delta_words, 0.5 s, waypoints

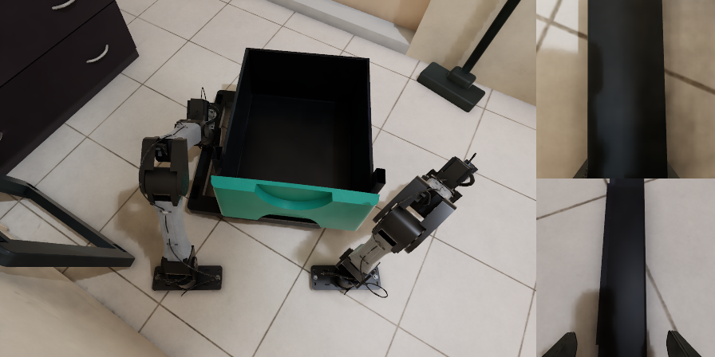R 543 933 443, 52 77 38, 59 0 -81, 65. L -203 971 662, 7 88 47, 99 -1 -14, 41. Camera 994, 0 89 46, 100 0 0

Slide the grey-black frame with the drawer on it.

R left 3 down 5 near 4 tipnear 1 cw 1 open 1 L right 1 up 2 near 1 tipnear 1 cw 1 tipleft 1 close 41
